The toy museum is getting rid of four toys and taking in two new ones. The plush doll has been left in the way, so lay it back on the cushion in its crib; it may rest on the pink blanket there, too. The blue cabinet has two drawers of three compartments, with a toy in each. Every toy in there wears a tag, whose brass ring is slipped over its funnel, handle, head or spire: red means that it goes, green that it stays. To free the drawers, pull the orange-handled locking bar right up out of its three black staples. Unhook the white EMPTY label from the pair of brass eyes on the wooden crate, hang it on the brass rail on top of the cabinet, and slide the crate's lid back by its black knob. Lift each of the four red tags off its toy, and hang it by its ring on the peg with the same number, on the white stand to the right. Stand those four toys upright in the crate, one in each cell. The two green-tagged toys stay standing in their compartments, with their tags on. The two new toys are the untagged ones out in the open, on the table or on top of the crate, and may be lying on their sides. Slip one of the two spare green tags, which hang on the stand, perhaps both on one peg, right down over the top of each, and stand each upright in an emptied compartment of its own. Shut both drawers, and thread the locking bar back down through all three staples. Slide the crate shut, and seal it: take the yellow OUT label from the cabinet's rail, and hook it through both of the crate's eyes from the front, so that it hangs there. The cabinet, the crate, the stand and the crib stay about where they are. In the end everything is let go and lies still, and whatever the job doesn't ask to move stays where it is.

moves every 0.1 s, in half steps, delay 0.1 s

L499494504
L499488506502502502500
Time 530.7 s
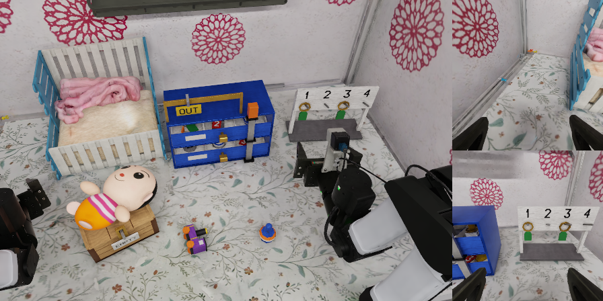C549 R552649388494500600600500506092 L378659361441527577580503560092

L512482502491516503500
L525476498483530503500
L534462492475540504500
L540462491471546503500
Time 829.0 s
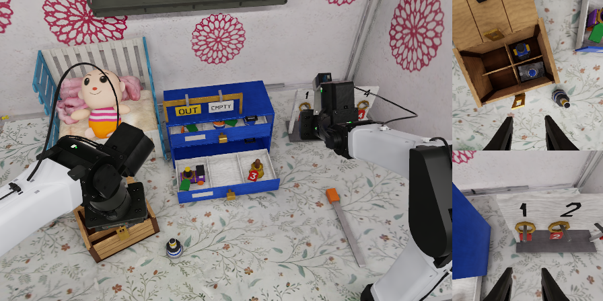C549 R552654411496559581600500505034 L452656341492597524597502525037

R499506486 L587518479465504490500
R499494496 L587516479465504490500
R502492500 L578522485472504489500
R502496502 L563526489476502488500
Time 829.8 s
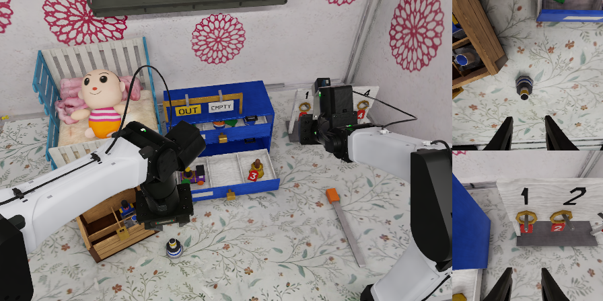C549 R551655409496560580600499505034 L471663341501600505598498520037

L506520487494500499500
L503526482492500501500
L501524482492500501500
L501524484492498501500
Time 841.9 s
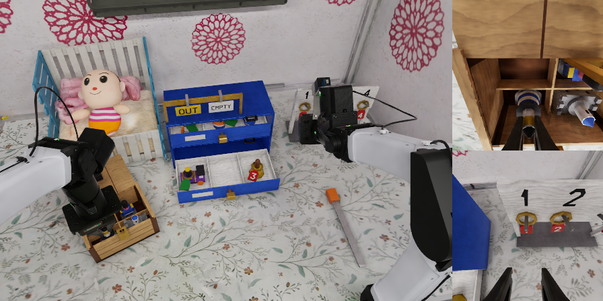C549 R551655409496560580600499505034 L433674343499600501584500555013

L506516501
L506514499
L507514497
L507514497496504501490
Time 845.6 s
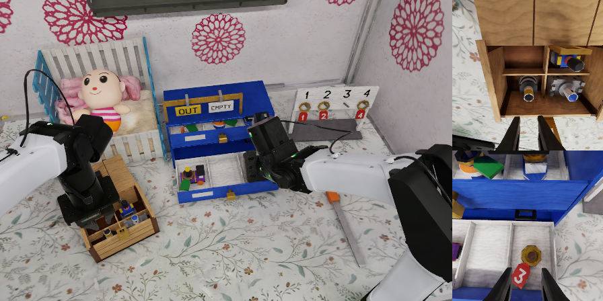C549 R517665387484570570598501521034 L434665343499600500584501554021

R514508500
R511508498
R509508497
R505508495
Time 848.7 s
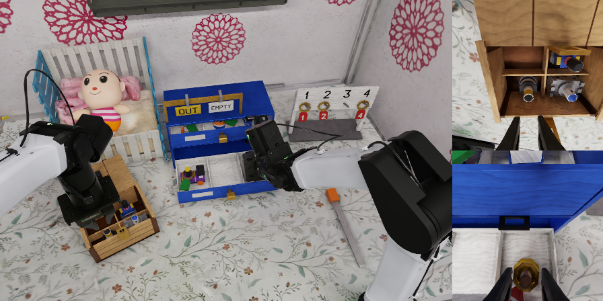C549 R518672393488569571599500517034 L434665343499600500584501554021

hold
R500502498498498500466
R500502498498498500466
R500502498498498500487
R498500498498498500489
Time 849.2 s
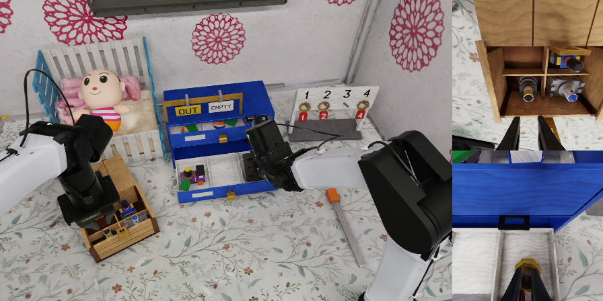C549 R518672393488569571598500517012 L434665343499600500584501554021

R498500500498500500489
R500500498498500500489
R504492499500502500490
R509484497502504498490
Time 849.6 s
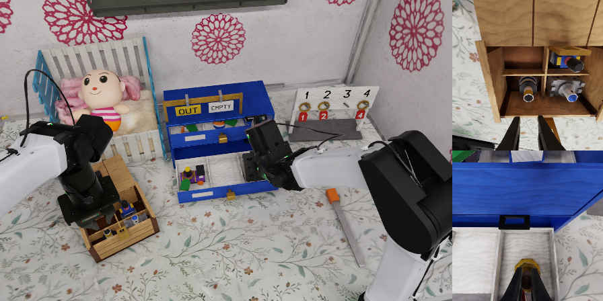C549 R518672393488570571598499518012 L434665343499600500584501554021

R509464494
R510444492
R504424489504506501490
R495406491508506503490
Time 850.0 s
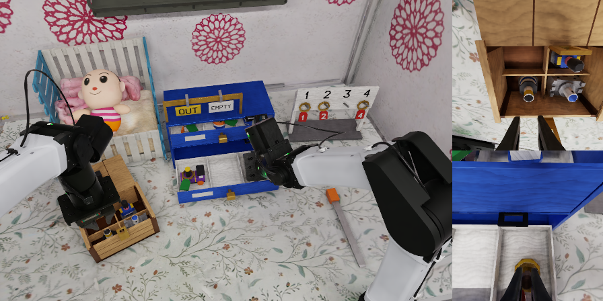C549 R519670392489571569598498518012 L434665343499600500584501554021

R480412474506508503490
R466426451502508502490
R462446438500506502490
R466456431498508502490
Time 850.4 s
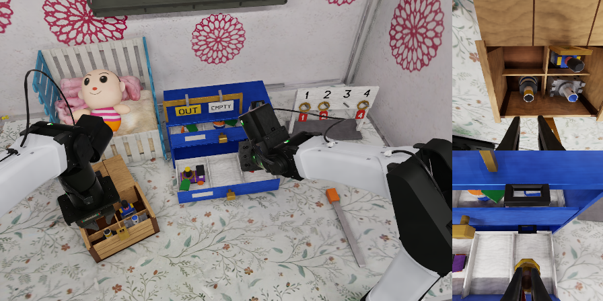C549 R513658388487570570598500518012 L434665343499600500584501554021

R471460432500510502490
R468456431502510502490
R472470426502510500490
R481484422502510498490
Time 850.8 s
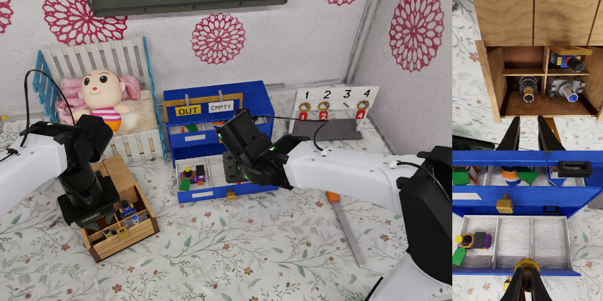C549 R506656378488572568598500518012 L434665343499600500584501554021

R488500419503512496490
R500500441504512499490
R504512444505512497490
R502522441505510495490
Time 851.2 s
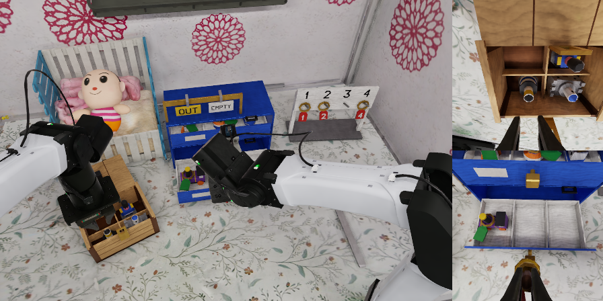C549 R500657366488573567598499518012 L434665343499600500584501554021

R494528430507508495490
R498522445507506495490
R499530451509508497490
R497536451510510500490
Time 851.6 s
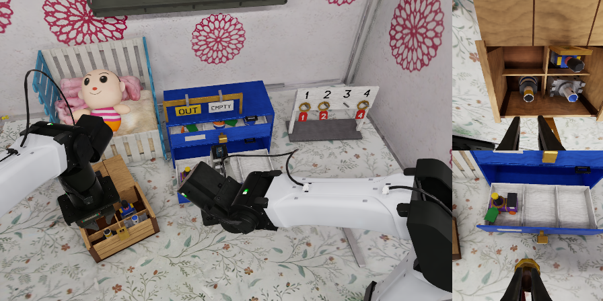C549 R496660356487572568598499520012 L434665343499600500584501554021

R492544444512508502490
R487548447510504502490
R494542464509506504490
R500534478508508503490
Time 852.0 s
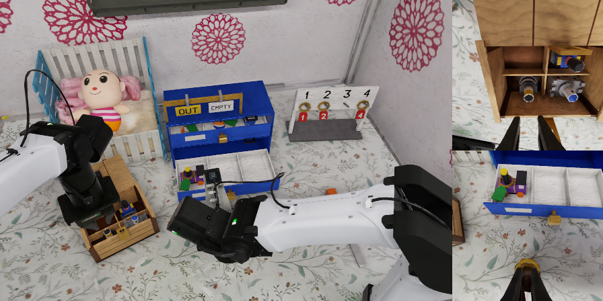C549 R493666347487572568598498521012 L434665343499600500584501554021

R501528482508506501490
R502522486508506501490
R507522493508506499490
R510522500508506499490
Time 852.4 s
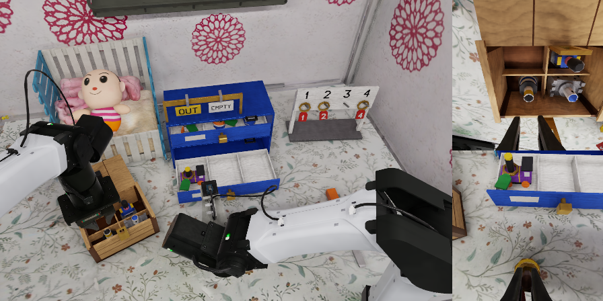C549 R491671344486572568598500521012 L434665343499600500584501554021

R512522502508504499490
R512520502508504499490
R508518503508504499490
R501516504508504499490
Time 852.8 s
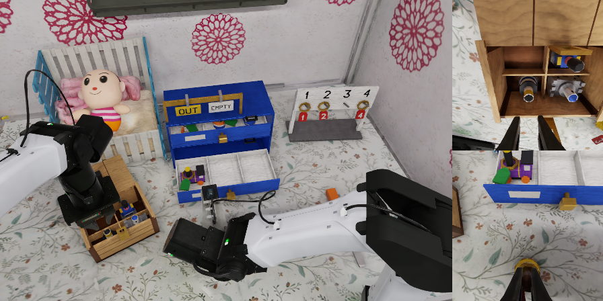C549 R491673344485571568598501520012 L434665343499600500584501554021

R504512503508504499490
R508506501508504499490
R510502502508504499490
R512502500509504497490
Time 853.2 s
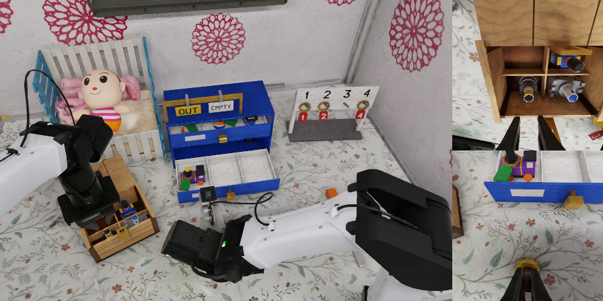C549 R489675344485571569598501520012 L434665343499600500584501554021

R514502500509504497490
R514502500507504497490
R512502500507504497490
R508500501
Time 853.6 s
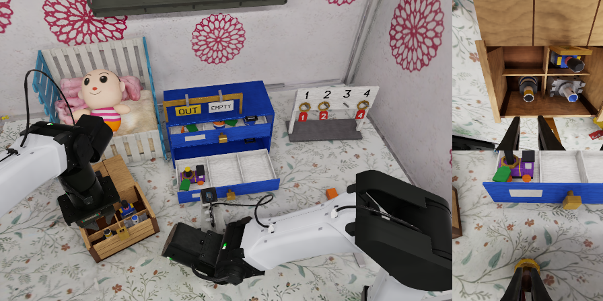C549 R490675344486570570598501519012 L434665343499600500584501554021

R506500501
R504502501
hold
hold
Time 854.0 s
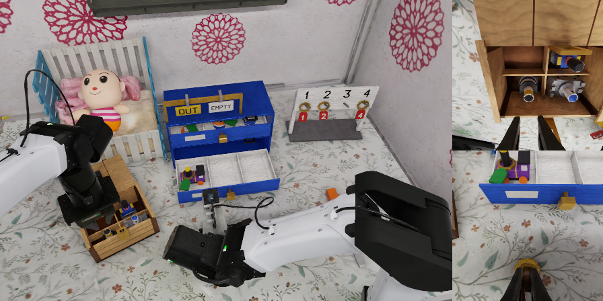C549 R491675345487568572598500518012 L434665343499600500584501554021

hold
R500500500498498500516
R498500500498498500516
R500502500498498500514
R500500498
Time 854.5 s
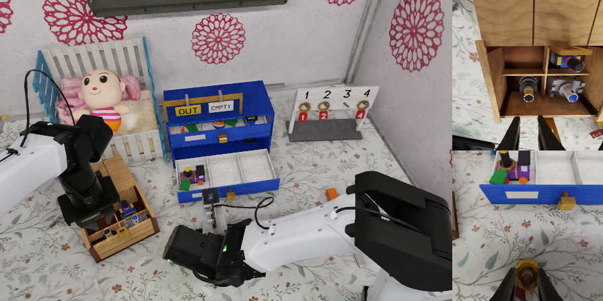C549 R491675345487568572598500518026 L434665343499600500584501554021

hold
hold
R504470476496502501500
R506438454491504503500
R502444445479516502517
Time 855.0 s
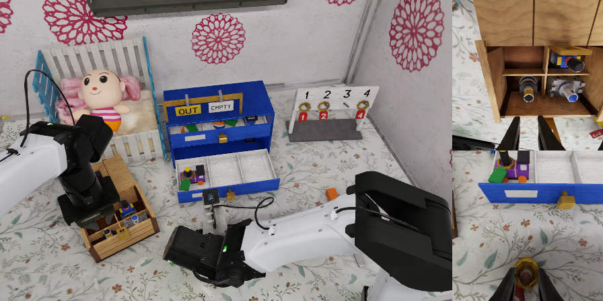C549 R492674342488570571598498518026 L434665343499600500584501554021

R493458450469526505517
R504484468461538501509
R519508475456544494500
R521514475455546492500
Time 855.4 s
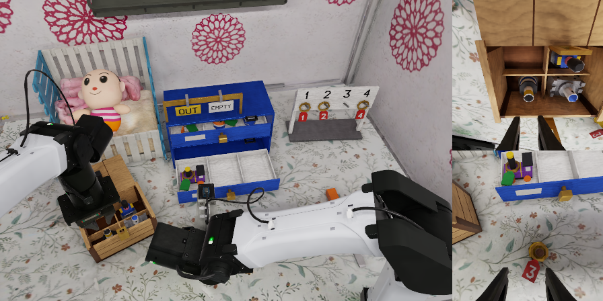C549 R487667337492578562600506506043 L434665343499600500584501554021

R517508475457546492500
R517504473456546494500
R516502468457546492500
R514500476463544493500
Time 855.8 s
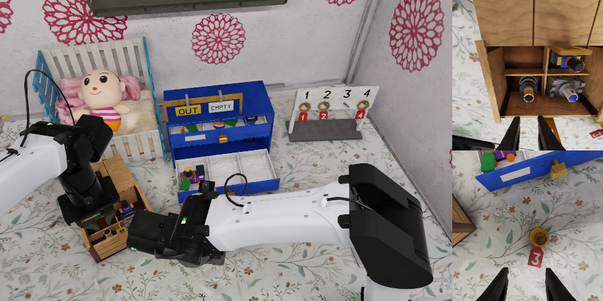C549 R486667335501587549599506487043 L434665343499600500584501554021

R507496483466542496500
R514510490477530494500
R519520493483518493500
R521530494489510492500
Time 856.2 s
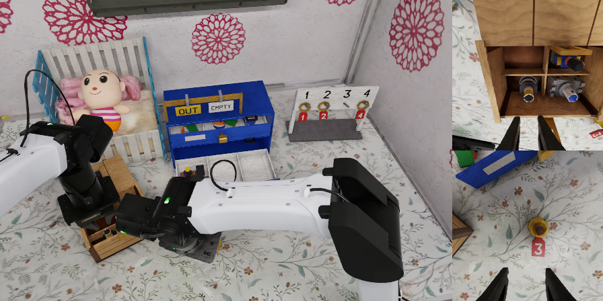C549 R485667335507593537595505470043 L434665343499600500584501554021

R519530495491506492500
R517528497493504493500
R513526498493504495500
R513526498495504495500
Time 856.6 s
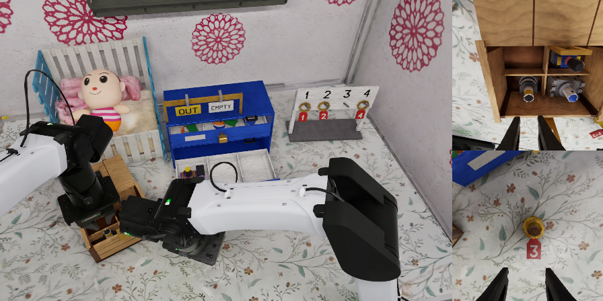C549 R486669334509593535595503469043 L434665343499600500584501554021

R513528498495504495500
R513528498495504493500
R511522498495504495500
R509516497495504495500
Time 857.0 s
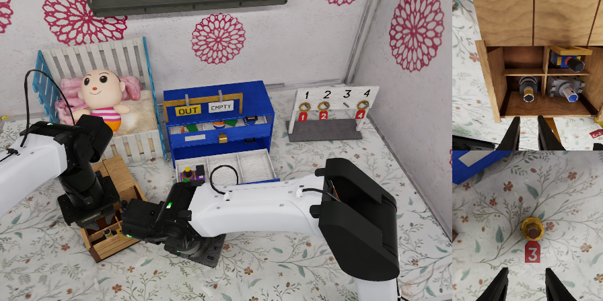C549 R487672334509593535595502468043 L434665343499600500584501554021

R511512498495504495500
R511510498495504495500
R511510498495504495500
R511510498495504495500
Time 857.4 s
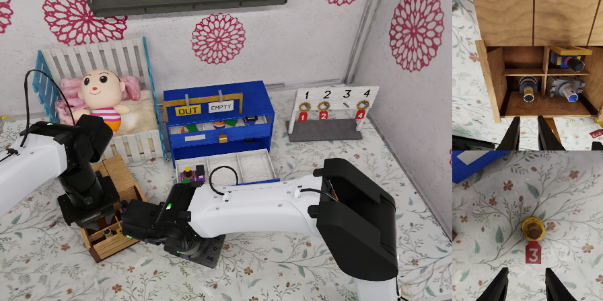C549 R487673334509593534595502468043 L434665343499600500584501554021

R511508498497502495500
R511506498
R509502497
R507502497
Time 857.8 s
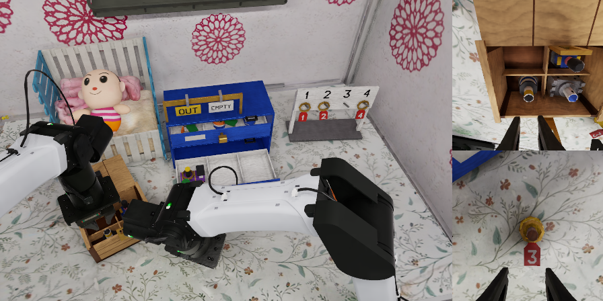C549 R487674334511594533595501467043 L434665343499600500584501554021

R504500499
hold
hold
hold
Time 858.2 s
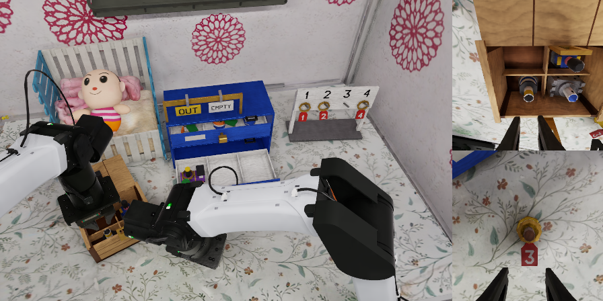C549 R488674334512594533594500467043 L434665343499600500584501554021

hold
R500496500
R498490502500496502500
R501504504502498502500
R503514509
R503516509
R494514511503498505500
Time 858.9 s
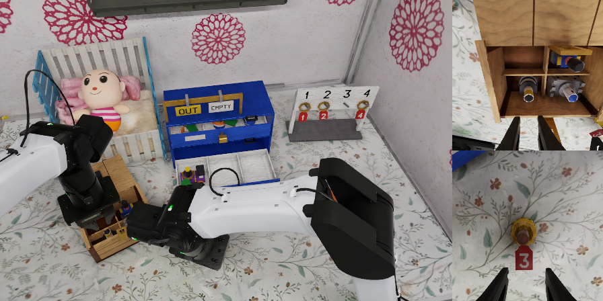C549 R490676334514594532594497466043 L434665343499600500584501554021

R488510510503498507500
R488512510503498507500
R490516510
R492518511
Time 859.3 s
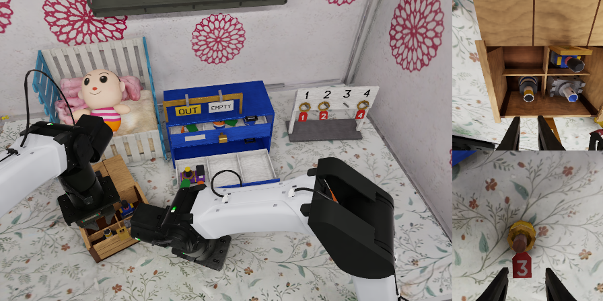C549 R490678335513594532594498466043 L434665343499600500584501554021

R492518511502498502500
R492514509
R490508508
R491504506
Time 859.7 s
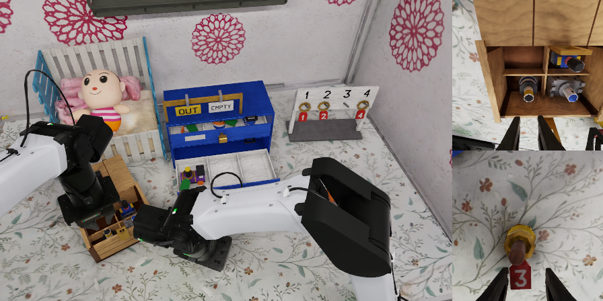C549 R491680336514594532594498465043 L434665343499600500584501554021

R489502506
R491500505
R491500505
R491500505
R493500505
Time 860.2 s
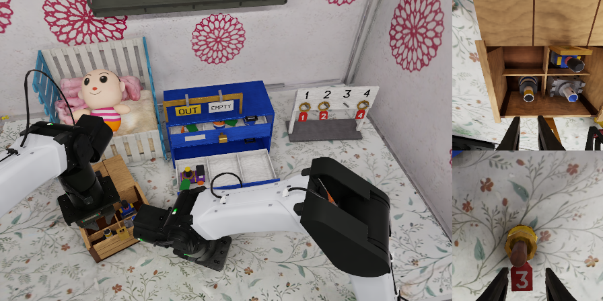C549 R490681336513594532594499466043 L434665343499600500584501554021

R495500503
hold
hold
hold
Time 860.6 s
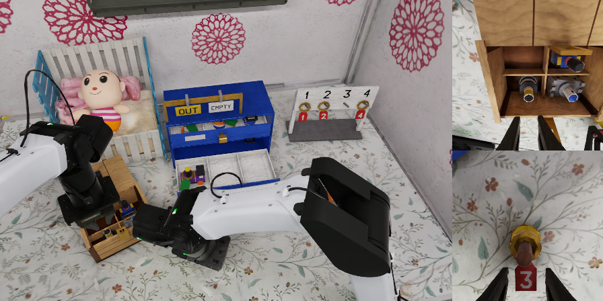C549 R489681336512594533594500467043 L434665343499600500584501554021

hold
R502500500502502500467
R500500500502502500467
R500498502502502500482
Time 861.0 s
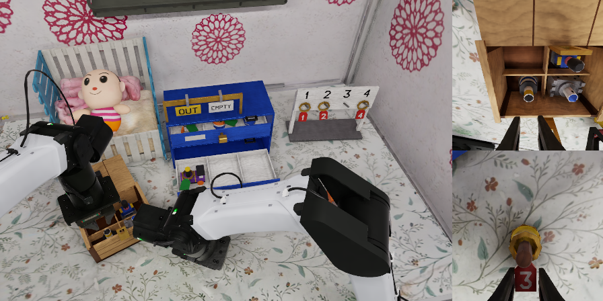C549 R490681336512594533594500467021 L434665343499600500584501554021

R500498502502500500489
R500498502502500500489
R500498502502500500489
R492484499499500504490
R485468495498500510490
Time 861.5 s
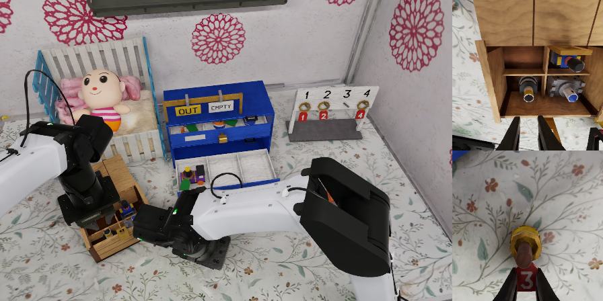C549 R490681336512594533594500467021 L434665343499600500584501554021

R489454492497500508490
R494438489495500505490
R496428489495500505490
R498422487495500505490
R500422490497500508490
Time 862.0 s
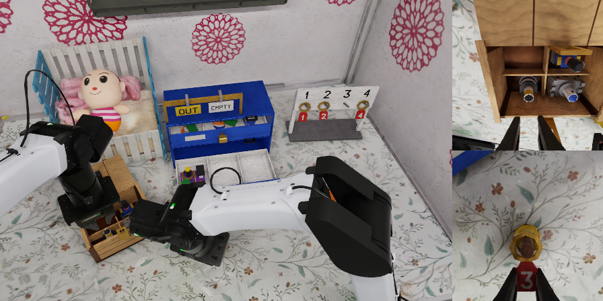C549 R489675336512594533594499467021 L434665343499600500584501554021

R500422490497498508490
R520432503502498502490
R539438519506496499490
R556448540514494500490
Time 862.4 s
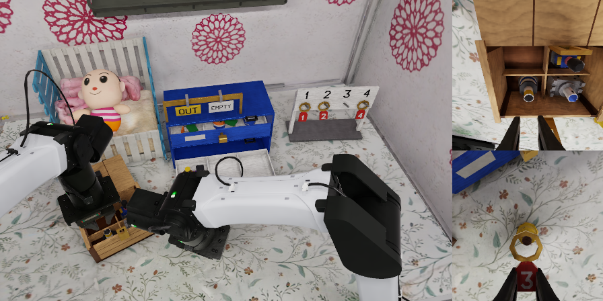C549 R490668337512593534594500467021 L434665343499600500584501554021

R567456559520492502490
R563462566522488502490
R553462568524486504490
R549462570524484504490
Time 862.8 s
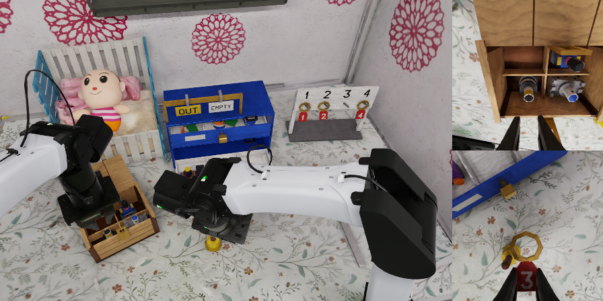C549 R503665346513590541595500468021 L434665343499600500584501554021

R551462568526484505490
R532466550520486503490
R531466552522486504490
R535466557522486504490
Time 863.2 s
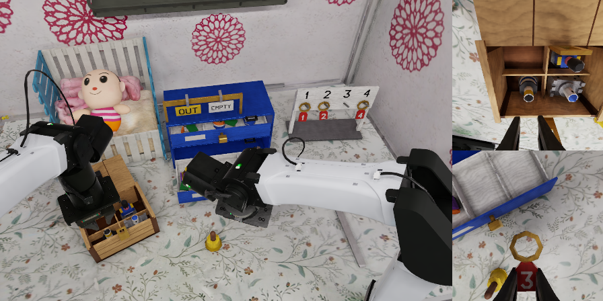C549 R511663353513587547596501472021 L434665343499600500584501554021

R551464566524486504490
R535462553522488504490
R527462554521484506490
R530464558521482506490
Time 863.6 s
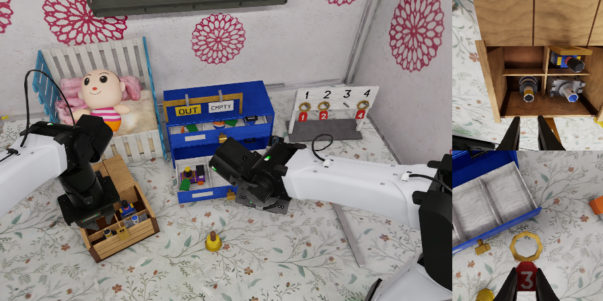C549 R520661361513583554597502474021 L434665343499600500584501554021

R540466562521482506490
R545460569525482507490
R536456569527478507490
R534456571527476507490
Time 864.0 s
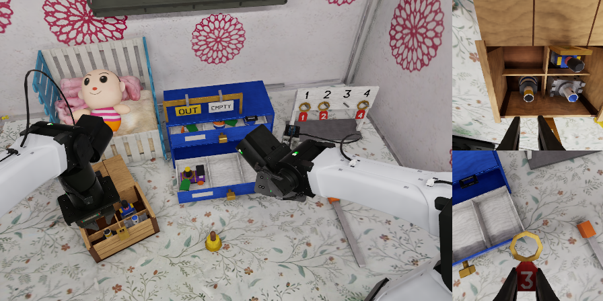C549 R531659369513579560598501478021 L434665343499600500584501554021

R515460555523478508490
R512456557525478508490
R518454560527478507490
R531450568529478507490
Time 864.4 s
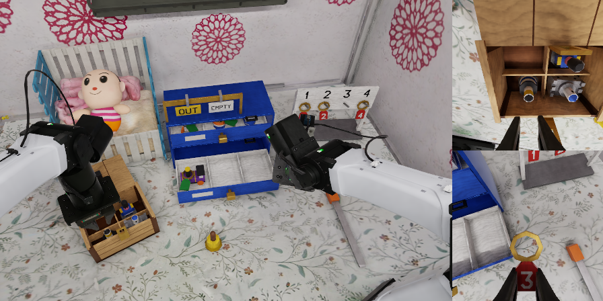C549 R539658377511575566599501483021 L434665343499600500584501554021

R518452558527480509490
R513452561527478507490
R517456566527476507490
R529458574530476505490
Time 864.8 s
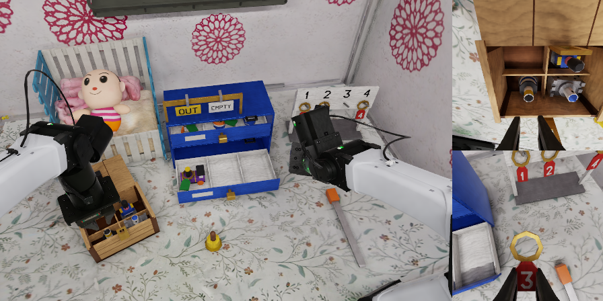C549 R547656384509570570599501486021 L434665343499600500584501554021

R518460560528480505490
R509452563530476505490
R510442569532476504490
R523432579534476504490
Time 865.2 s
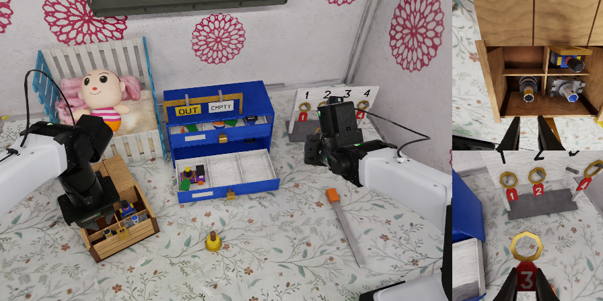C549 R555654391507565575600501490021 L434665343499600500584501554021

R516434570534480504490
R515428574536476504490
R520420581538476503490
R535418589540476501490
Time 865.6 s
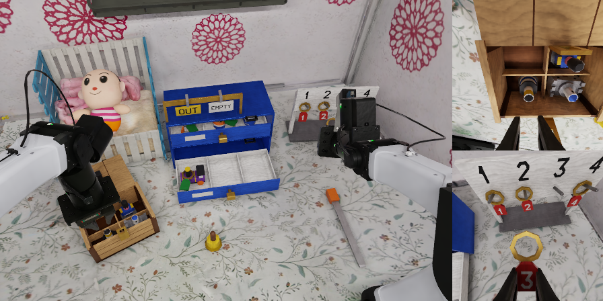C549 R563654398504561579600501494021 L434665343499600500584501554021

R525420578538478501490
R523420575539478499490
R528420574539478497490
R535420577540480495490
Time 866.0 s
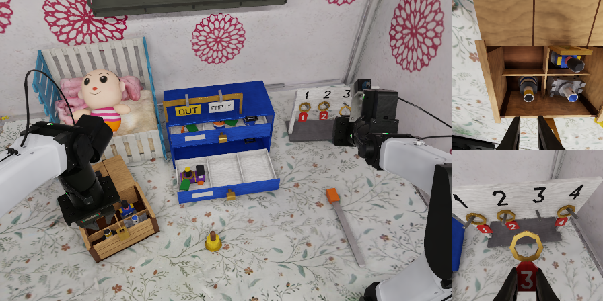C549 R573651408502554584600501497021 L434665343499600500584501554021

R534422569538484494490
R509440550533484498490
R490456535527484499490
R484470524522484500490
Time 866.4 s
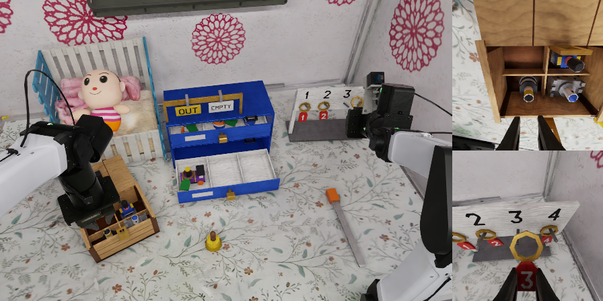C549 R579650413502549587600499499021 L434665343499600500584501554021

R483480517518486499490
R485484514516488501490
R485484514514488500490
R487480514516490501490
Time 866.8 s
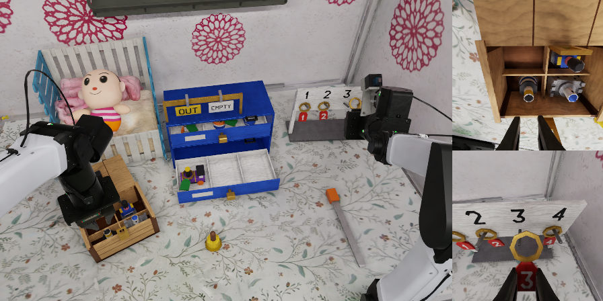C549 R579652414500548587600499500021 L434665343499600500584501554021

R487482514516490501490
R487484514516490501490
R487484514514490500490
R487476516516490501490
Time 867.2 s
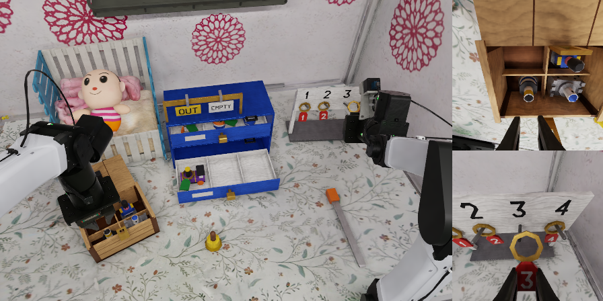C549 R579655413500549587600499501021 L434665343499600500584501554021

R487470516516490501490
R487466516516490501490
R487466514516490501490
R487466514516490501490
